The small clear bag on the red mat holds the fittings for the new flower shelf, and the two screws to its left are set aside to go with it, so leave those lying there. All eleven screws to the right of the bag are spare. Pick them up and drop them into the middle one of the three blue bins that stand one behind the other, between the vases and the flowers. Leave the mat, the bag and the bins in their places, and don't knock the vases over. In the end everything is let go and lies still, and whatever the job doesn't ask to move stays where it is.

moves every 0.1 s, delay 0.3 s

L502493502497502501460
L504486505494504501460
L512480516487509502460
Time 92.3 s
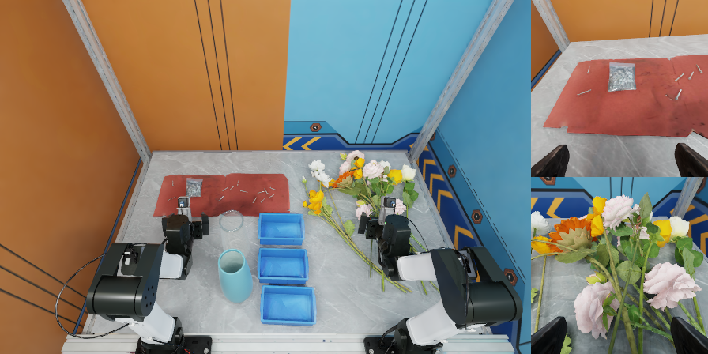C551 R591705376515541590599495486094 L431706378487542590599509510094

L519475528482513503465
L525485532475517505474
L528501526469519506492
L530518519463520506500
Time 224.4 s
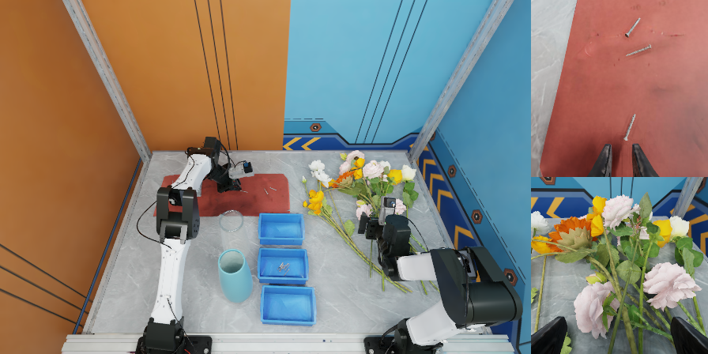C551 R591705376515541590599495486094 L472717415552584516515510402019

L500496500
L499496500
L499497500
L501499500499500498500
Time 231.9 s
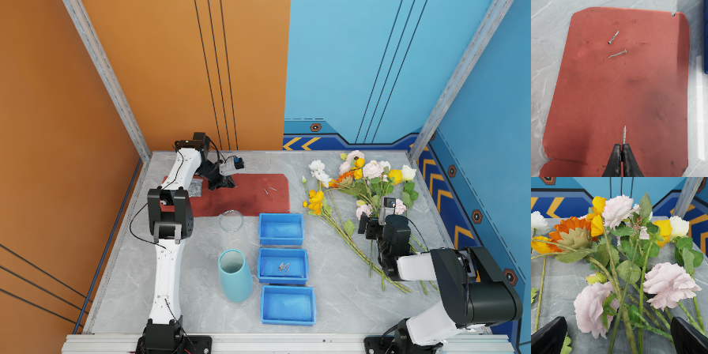C551 R591705376515541590599495486094 L467706409558581510512503401003

L551449471509496510500
L551461464503494512500
L546472460499492514500
L539487452494490516500
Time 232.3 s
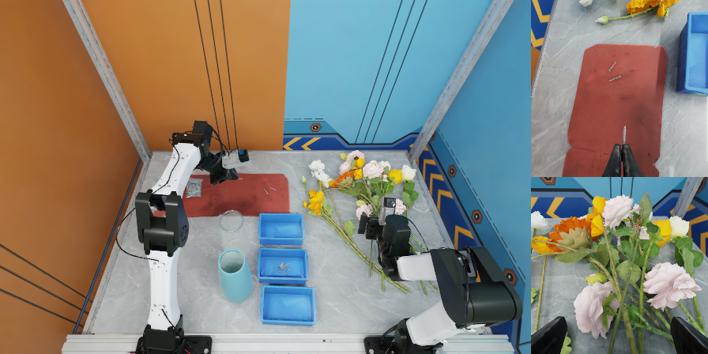C551 R591705376515541590599495486094 L475685401555581519512515402003

L535498444491490517500
L529510438489490518500
L525519435489490518500
L518531437489490517500
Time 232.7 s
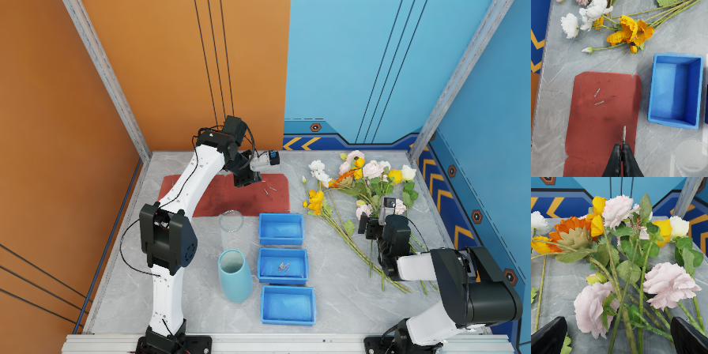C551 R591705376515541590599495486094 L494673386546586520511518402003

L514538439490491516500
L510547446492491515500
L509552451494492512500
L509557461498493509500
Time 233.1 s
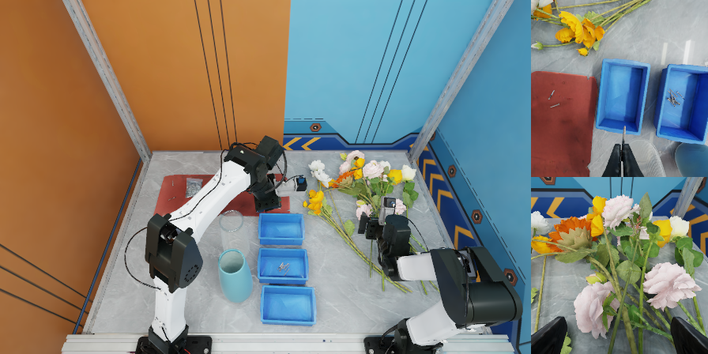C551 R591705376515541590599495486094 L505679363531595509511506401003

L509559468500494506500
L509554482503495503500
L510549492505495500500
L510539502506496498500
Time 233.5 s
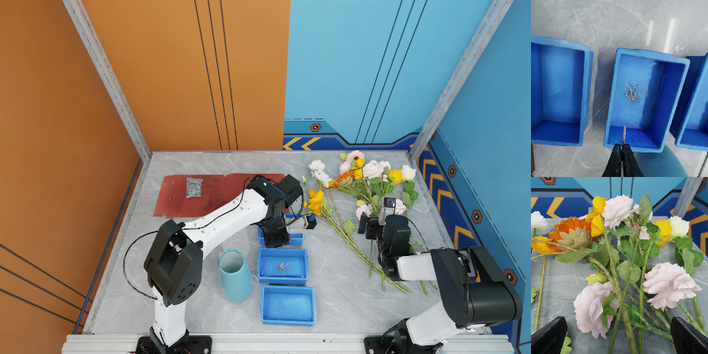C551 R591705376515541590599495486094 L507696342516599498513495401003

L510533506506497498500
L509522508506498499500
L506516507505498500500
L503514504503499502500
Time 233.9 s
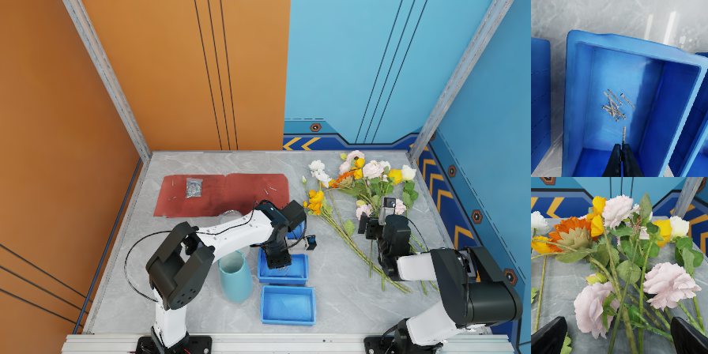C551 R591705376515541590599495486094 L508710336515599497516495401003

L500514503502499503500
L499514501501499503500
L498514501501499504500
L498514501501499504500
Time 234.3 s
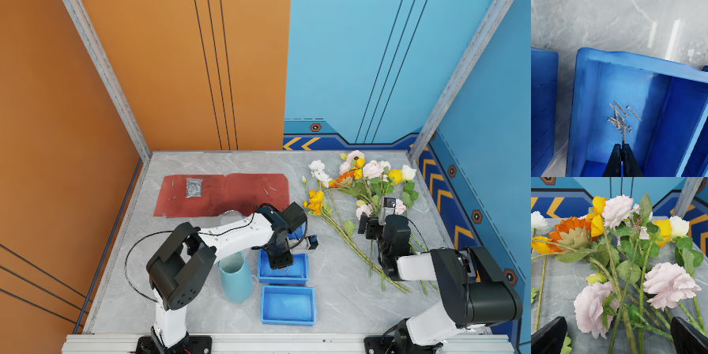C551 R591705376515541590599495486094 L510712337518598501517498402003

L498514501501500504500
L498514500501500504500
L498514500501500504500
L498514500501500504500
L498514500501500504500
L498514500501500504500
L498514500500499504500
L497511501
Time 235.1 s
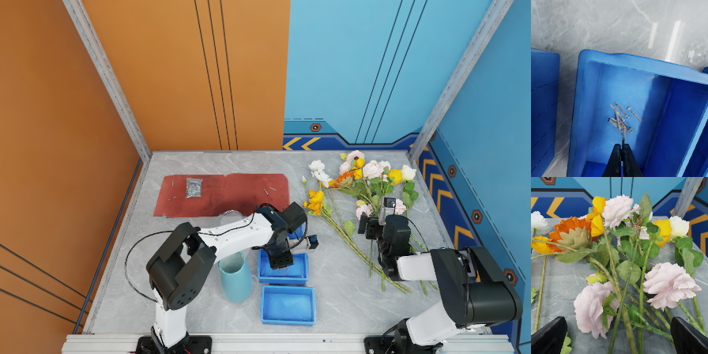C551 R591705376515541590599495486094 L510712338518598501517498402003

L498505501
hold
hold
hold
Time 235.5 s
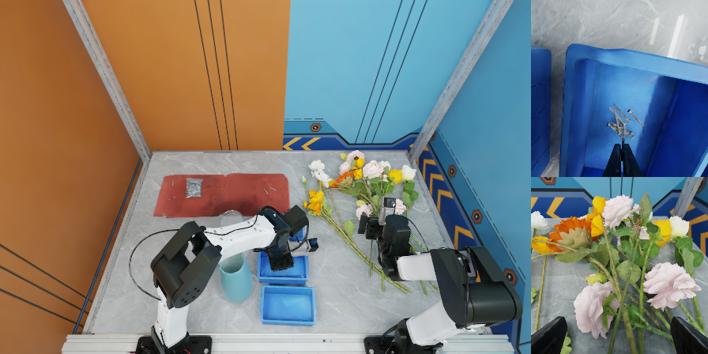C551 R591705376515541590599495486094 L510715337515599502517499402003

L499501500500500500515
L499501500500500500515
L499501500500500500509
hold
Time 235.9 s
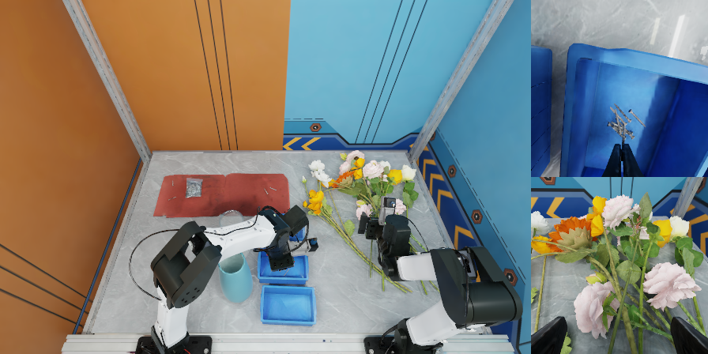C551 R591705376515541590599495486094 L510715338515599502518499402006

hold
hold
L500485501502498499500
L499470501503496498500
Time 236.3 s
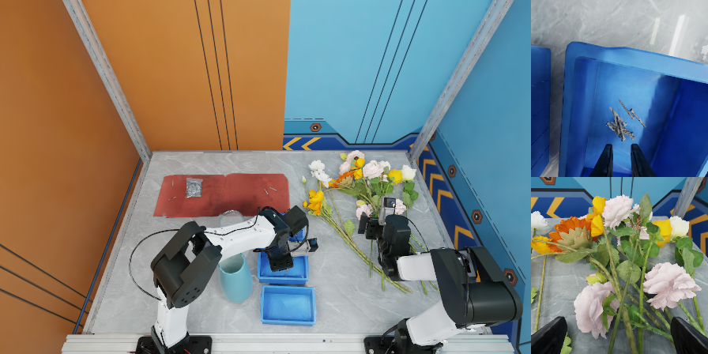C551 R591705376515541590599495486094 L510715337515599502518499402017

L501446503506492496500
L506423506509488493500
L513407513513485491500
L513405516513484491500
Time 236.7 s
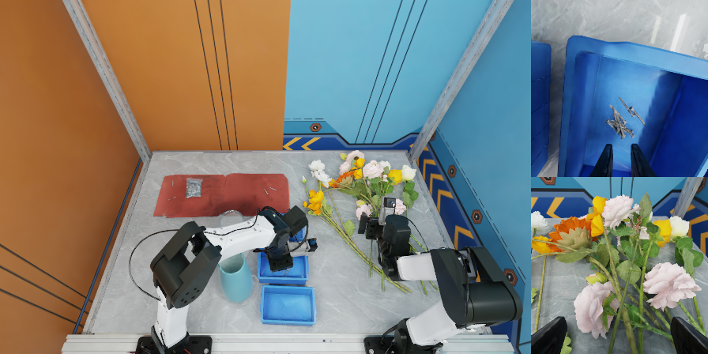C551 R591705376515541590599495486094 L509714337514599502520499402017

L500414523512482493500
L487423529510481495500
R494489499499499500460 L465434533510480495500
R488478499498497500460 L449440538512479494500
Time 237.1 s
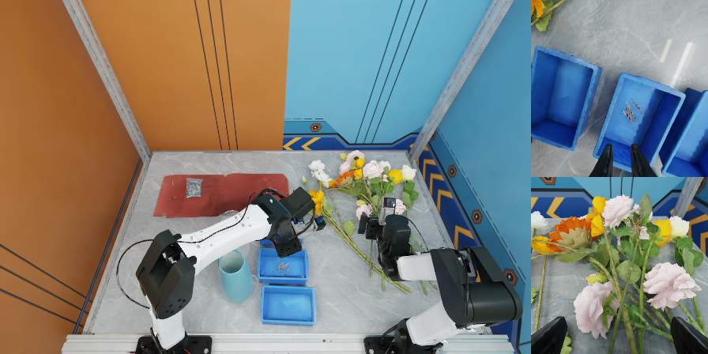C551 R591705376515541590599495486094 L515689342523596517532509406017

R466463500496493500460 L433451536513478493500
R448455503494491500465 L430453533515480492500
R433466504489490500475 L428462529516481491500
R430483503484491499492 L429468531517481490500
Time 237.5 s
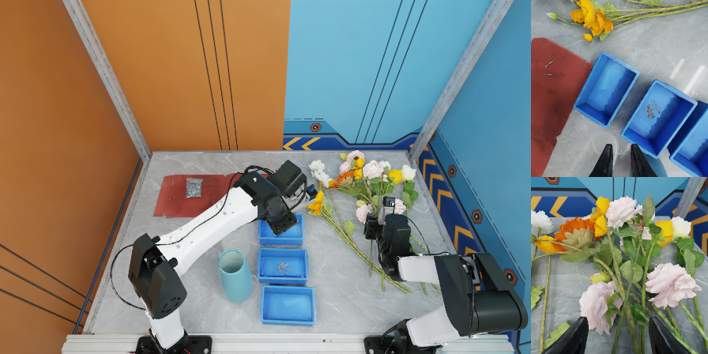C551 R588701376513542590599495488051 L507672353523592530550515415017

R432502506481492497500 L430477531519482490500
R433511510481493496500 L432481532520482490500
R433519516482493496500 L435488531522483489500
R433520519483492496500 L437491532524484489500
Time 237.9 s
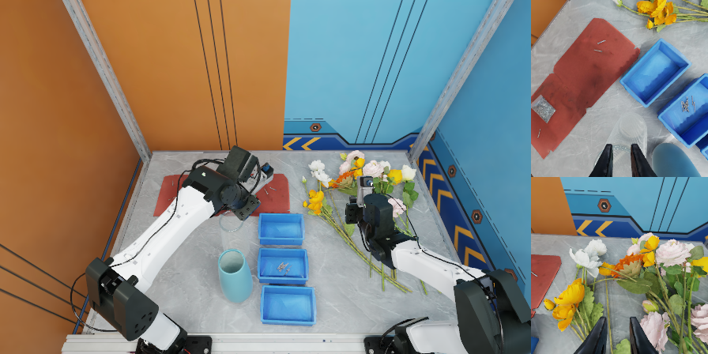C551 R564684381497543590600496505022 L481664362520587545571520432017

R433522524485492497500 L440501530525484489500
R434524526486491498500 L443506531527483489500
R434531528487490498500 L452515530529483489500
R435536529486488498500 L458520531531482489500
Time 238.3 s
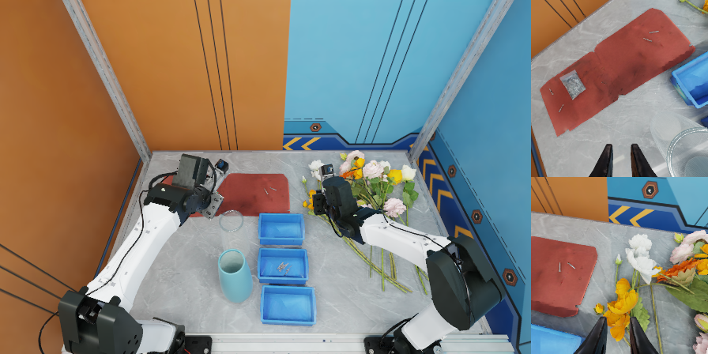C551 R539687388488556582598495518022 L455669368512580559586521454017

R438543530486487498500 L468524531533481489500
R441547529486486499500 L474524532535479489500
R452548523487487498500 L481517532534480491500
R461549517488487498500 L483512531533480492500
